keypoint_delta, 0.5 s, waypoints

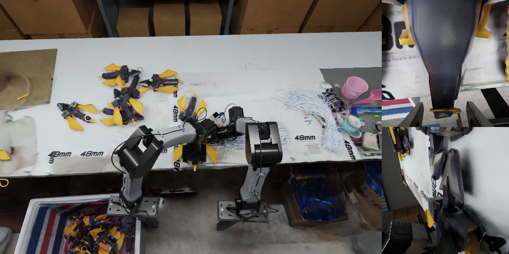R 72 926 470, -85 52 4, 52 85 2, 0. L 33 936 352, 8 98 -18, 100 -8 -1, 54. Camera 969, 1 87 49, 100 -1 0

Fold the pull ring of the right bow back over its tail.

R503516496511521496514519495 L500500500492500500508499500
